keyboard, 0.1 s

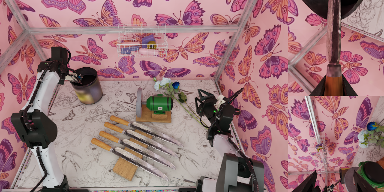R 263 633 519, -30 5 95, 1 100 -5, 61. L -469 604 633, -59 64 49, -8 56 -82, 25. Camera 882, -1 77 63, 100 1 0

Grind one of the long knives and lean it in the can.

L> x25
